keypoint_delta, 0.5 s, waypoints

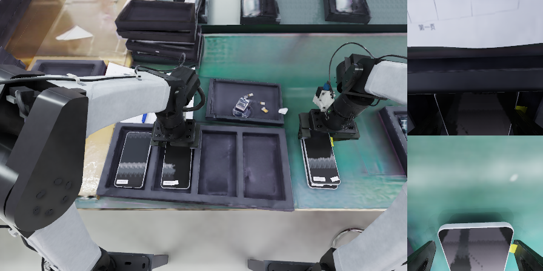R 313 547 284, 0 100 1, 100 0 -6, 92. L -80 554 267, 1 100 1, 100 -1 -7, 76. Camera 572, -1 88 47, 100 2 0

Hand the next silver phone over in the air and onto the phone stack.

R490433510493498508500502487 L501444492484498519525499514
